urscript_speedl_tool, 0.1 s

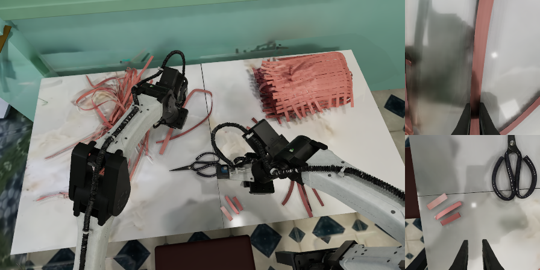R 115 683 161, -33 94 -2, -5 0 100, 18. L -94 749 381, 8 97 23, 94 0 -35, 11. Camera 763, 0 92 40, 100 0 0

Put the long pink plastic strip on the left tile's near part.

speedl(in_tool([0.000, 0.000, 0.000, 0.00, 0.00, 0.00]), a=5) # right
rq_move(207) # right
speedl(in_tool([-0.045, 0.063, -0.147, -0.09, 0.04, 0.29]), a=5) # left
rq_move(255) # left
